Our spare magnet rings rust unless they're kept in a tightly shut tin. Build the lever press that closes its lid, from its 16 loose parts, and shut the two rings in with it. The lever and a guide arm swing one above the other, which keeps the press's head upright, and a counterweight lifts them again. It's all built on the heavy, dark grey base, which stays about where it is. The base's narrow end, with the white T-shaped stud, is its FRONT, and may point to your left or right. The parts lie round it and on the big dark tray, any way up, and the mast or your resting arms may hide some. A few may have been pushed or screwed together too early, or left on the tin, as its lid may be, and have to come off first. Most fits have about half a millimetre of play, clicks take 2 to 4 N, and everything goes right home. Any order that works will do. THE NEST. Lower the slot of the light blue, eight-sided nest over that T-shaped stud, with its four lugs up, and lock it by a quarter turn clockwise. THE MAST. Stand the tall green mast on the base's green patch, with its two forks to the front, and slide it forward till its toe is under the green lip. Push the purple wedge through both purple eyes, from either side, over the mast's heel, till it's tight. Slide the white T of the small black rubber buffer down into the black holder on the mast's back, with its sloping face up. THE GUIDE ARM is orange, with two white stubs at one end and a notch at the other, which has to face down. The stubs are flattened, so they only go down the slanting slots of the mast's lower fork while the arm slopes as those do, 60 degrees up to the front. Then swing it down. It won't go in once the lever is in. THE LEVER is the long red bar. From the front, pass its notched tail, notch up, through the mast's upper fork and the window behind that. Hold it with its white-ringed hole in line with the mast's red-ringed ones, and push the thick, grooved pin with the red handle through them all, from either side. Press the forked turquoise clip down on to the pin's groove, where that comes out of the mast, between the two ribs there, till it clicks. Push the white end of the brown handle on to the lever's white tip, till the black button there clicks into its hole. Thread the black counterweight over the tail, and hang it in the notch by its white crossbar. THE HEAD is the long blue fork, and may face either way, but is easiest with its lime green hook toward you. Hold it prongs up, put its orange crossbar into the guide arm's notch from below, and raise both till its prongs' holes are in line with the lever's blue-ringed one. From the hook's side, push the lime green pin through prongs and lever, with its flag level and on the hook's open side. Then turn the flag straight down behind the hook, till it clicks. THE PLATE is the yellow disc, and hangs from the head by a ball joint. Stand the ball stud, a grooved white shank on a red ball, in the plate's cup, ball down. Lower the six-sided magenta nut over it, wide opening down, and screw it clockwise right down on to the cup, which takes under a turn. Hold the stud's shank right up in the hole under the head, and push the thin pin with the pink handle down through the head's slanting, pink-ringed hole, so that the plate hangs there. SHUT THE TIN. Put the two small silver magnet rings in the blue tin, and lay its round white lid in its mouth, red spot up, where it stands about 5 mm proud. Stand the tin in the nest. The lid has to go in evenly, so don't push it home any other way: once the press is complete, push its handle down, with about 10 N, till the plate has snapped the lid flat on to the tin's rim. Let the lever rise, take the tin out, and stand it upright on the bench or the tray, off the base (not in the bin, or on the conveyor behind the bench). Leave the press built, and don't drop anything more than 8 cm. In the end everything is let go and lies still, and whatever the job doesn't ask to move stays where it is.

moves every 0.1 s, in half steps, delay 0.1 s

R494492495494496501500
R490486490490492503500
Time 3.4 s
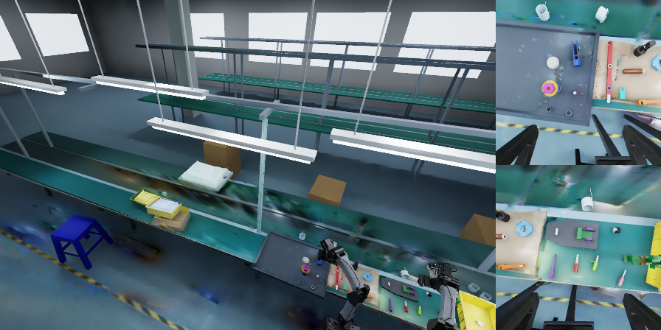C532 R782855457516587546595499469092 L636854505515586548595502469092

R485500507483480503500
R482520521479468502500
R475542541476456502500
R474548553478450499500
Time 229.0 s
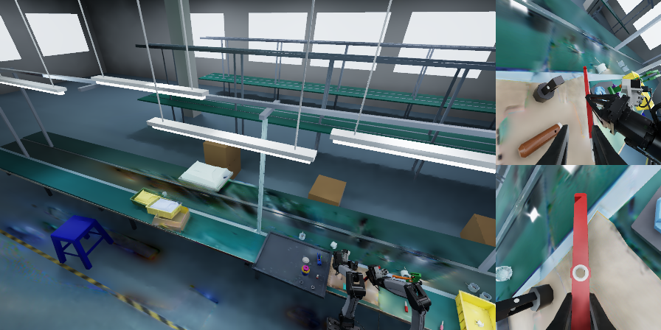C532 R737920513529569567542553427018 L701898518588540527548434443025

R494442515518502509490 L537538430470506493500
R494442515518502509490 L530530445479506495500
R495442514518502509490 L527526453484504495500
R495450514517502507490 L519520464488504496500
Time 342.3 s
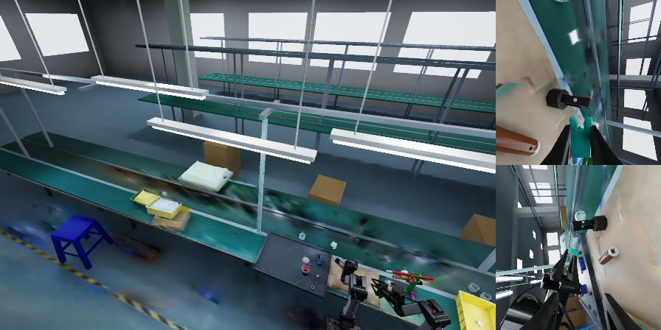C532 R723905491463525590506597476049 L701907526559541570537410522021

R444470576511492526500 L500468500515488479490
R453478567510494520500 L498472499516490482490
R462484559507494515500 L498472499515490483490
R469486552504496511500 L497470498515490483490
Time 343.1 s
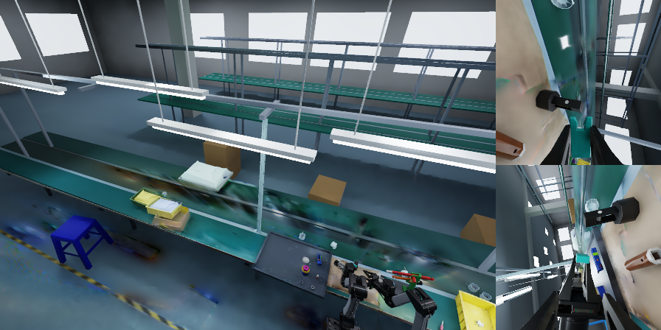C532 R713901506457515589492598480049 L700906526557532575521405525021

R483504527 L496474495514492488490
R484504528 L496472495516492489490
R485502527 L496472495516494489490
R484506528 L498474493513494490490
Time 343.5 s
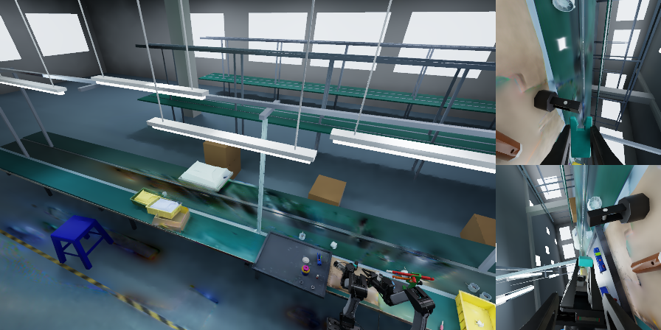C532 R711900508457514589491598481049 L700905526556530577516405525021

R484508528496498502500 L496476492513494490490
R484512528 L496476492513494490490
R487516520494498501500 L499478492513496492490
R489520514493498500500 L499476494512496494490
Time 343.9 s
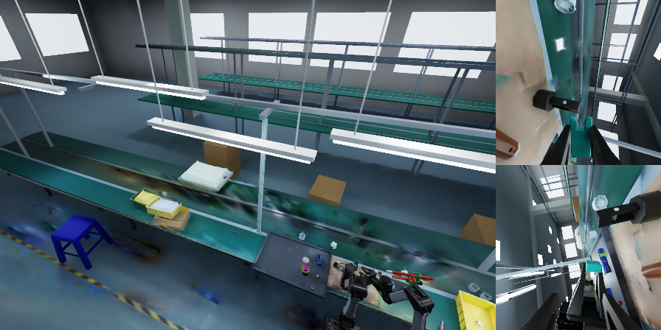C532 R711898511456511589490598483049 L699906525555528579511404526021

R489522512493498500500 L499476494514498495490
R490522513493498500500 L499476494512498497490
R490522513493498500500 L499476494514498498490
R490520513493498500500 L501476496512498497490
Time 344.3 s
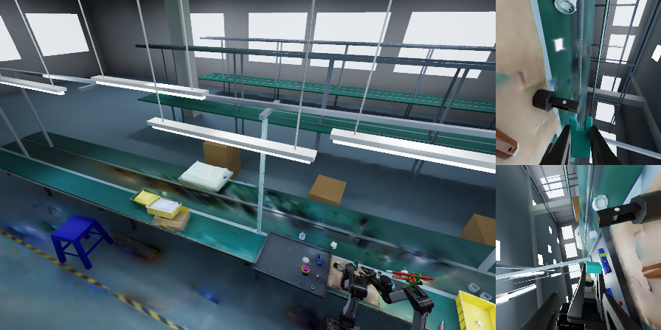C532 R710899512456512589490598482049 L699906525555527579510404526021

R491518508493498500500 L501474498512500497490
R495512504 L499476502510500497490
R497506500 L499482502506500499490
L500490500
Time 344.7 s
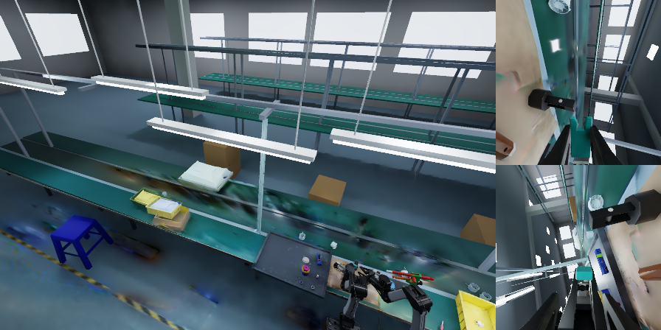C532 R710901513456514589490597479049 L699904525555523580509403522021

L498492499
L498492499
L500494500
hold
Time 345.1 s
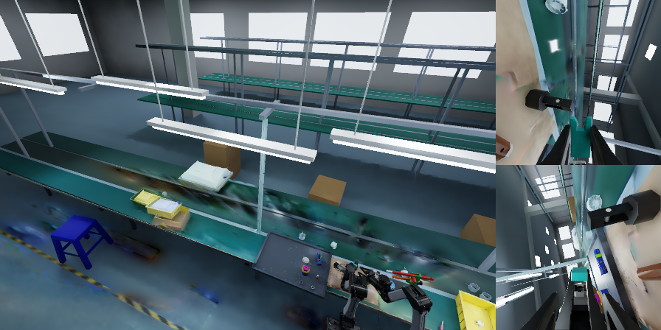C532 R710901513456515589490597479049 L699903525555522581509403521021

hold
L500504500
L500504500
L500504500
L500504500
hold
L500504500
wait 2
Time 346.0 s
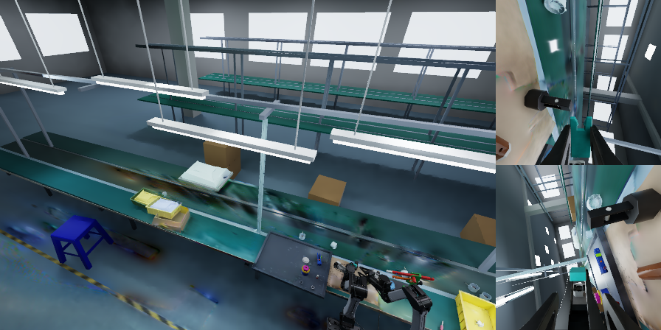C532 R709901513455515588490597479049 L699902525555522581509403521021

hold
hold
hold
hold
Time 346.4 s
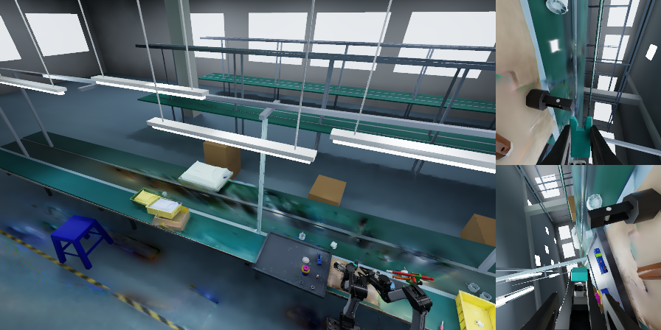C532 R709901513455515588490597479049 L699903525555523580509403522021

hold
R498500506
R496500512
R494502515
R492504514500502500500
R490506513
R490506513
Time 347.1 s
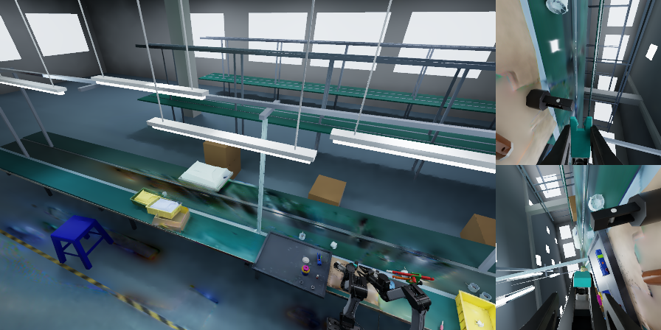C532 R708901515455514588490597480049 L699903525555523580509403522021

R493506517
R495506516
R494510515
R494510515496506499500
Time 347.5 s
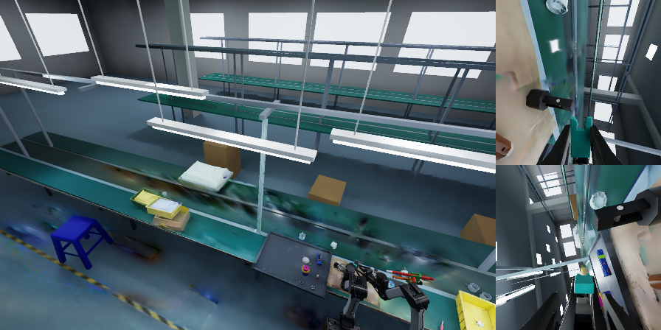C532 R707901517454513588490598481049 L699903525555523580509403522021

R494512515497506498500
R495510516497508498500
R500512517498508499500
R500512517498508499500
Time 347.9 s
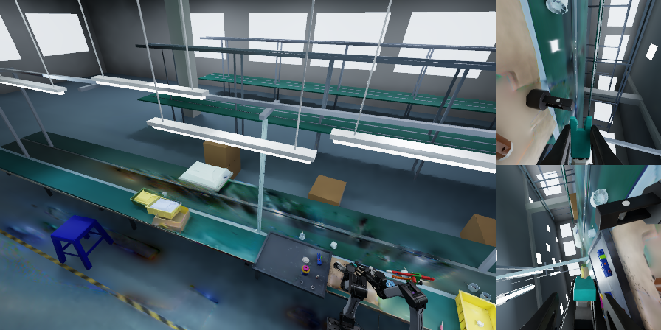C532 R705901519454513588490598481049 L699903525555523580509403522021

R502510514498508499500
R504506508498508499500
R505504506498506499500
R506504505498506499500
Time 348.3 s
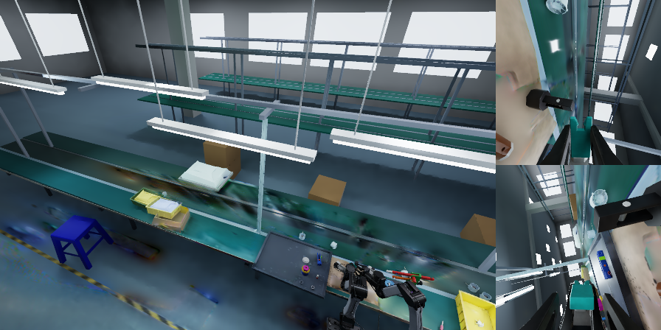C532 R704902521454513588490598480049 L699903525555523580509403522021

R506504505498506499500
R506506505498506499500
R505506504498506499500
R503506502
R502504501
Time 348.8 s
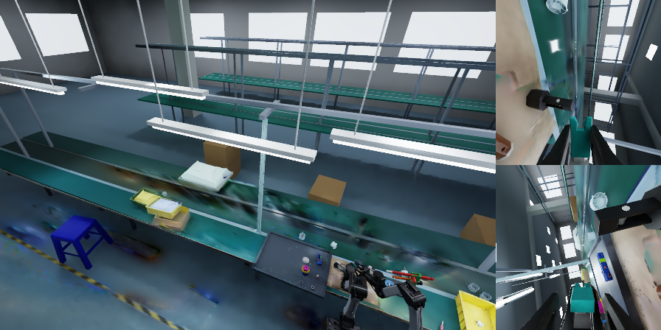C532 R704902521456513589490598481049 L699903525555523580509403522021

hold
hold
hold
hold
